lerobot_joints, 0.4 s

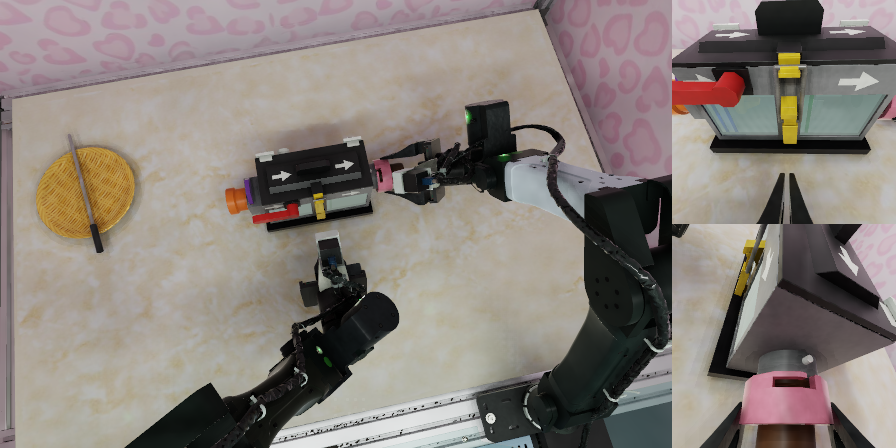R joints 2 119 64 -1 -58 -86, 426 -154 55, 28 85 -45, 87 -2 49, 57. L joints -63 117 51 29 -56 -32, 318 -17 65, 94 -2 -35, -3 -100 0, 3. Camera 156 3 767, 27 -6 -96, -21 -98 0
{"right_j1.pos": 1.6, "right_j2.pos": 119.0, "right_j3.pos": 64.1, "right_j4.pos": -1.5, "right_j5.pos": -57.5, "right_j6.pos": -86.3, "right_grip.pos": 60, "left_j1.pos": -62.9, "left_j2.pos": 116.9, "left_j3.pos": 51.2, "left_j4.pos": 29.3, "left_j5.pos": -55.9, "left_j6.pos": -32.0, "left_grip.pos": 4}

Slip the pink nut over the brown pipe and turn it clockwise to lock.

{"right_j1.pos": 2.0, "right_j2.pos": 119.8, "right_j3.pos": 65.1, "right_j4.pos": -1.6, "right_j5.pos": -58.1, "right_j6.pos": -86.3, "right_grip.pos": 49, "left_j1.pos": -62.9, "left_j2.pos": 116.9, "left_j3.pos": 51.2, "left_j4.pos": 29.3, "left_j5.pos": -55.9, "left_j6.pos": -32.0, "left_grip.pos": 3}
